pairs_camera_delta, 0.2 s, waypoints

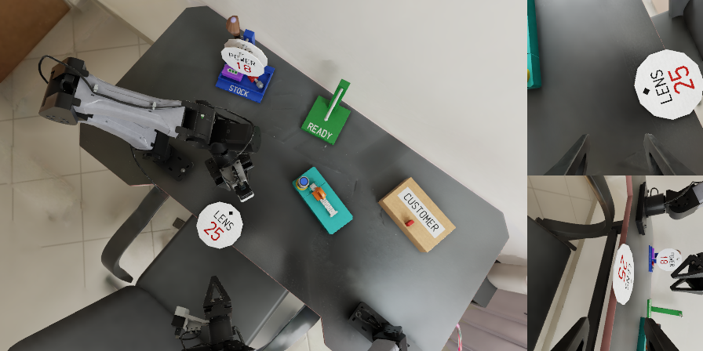R -129 287 866, -21 -83 52, 9 -55 -83, 50. L -68 15 855, 23 60 77, -87 47 -11, 53. Camera 952, 0 -19 -98

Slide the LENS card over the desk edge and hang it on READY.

R: position x=-25 y=-17 z=+6 rotation rx=+8.4 ry=-1.5 rz=-0.3 grip=-1 | L: position x=+21 y=-18 z=-41 rotation rx=-19.5 ry=-3.7 rz=-18.3 grip=+1
